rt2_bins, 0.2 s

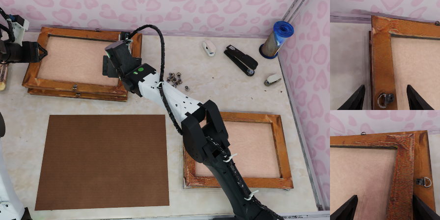R 557 79 74, 72 22 -66, 10 -97 -21, 84. L 593 368 72, 55 -34 -76, -17 -94 30, 65. Camera -8 11 863, 43 -10 -90, -4 -100 9

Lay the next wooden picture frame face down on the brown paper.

0 129 135 141 143 122 131 26 127 115 134 111 130 123 79
